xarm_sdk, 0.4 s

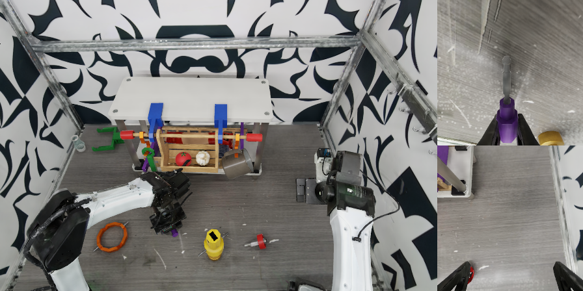R 269 -361 225, 57 -5 -82, -6 -100 2, 93. L 221 71 42, -10 -7 -99, 50 -87 1, 19. Camera -110 -83 889, 63 0 -77, -1 -100 -1
right.set_servo_cartesian([268.8, -361.4, 224.8, 178.8, -34.9, -2.8])
right.set_gripper_position(845)
left.set_servo_cartesian([221.2, 71.3, 41.9, 179.2, 7.1, 29.8])
left.set_gripper_position(174)

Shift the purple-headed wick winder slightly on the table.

right.set_servo_cartesian([268.6, -361.5, 224.5, 178.9, -34.9, -2.9])
right.set_gripper_position(850)
left.set_servo_cartesian([220.7, 70.8, 23.2, 178.8, 7.6, 30.9])
left.set_gripper_position(0)
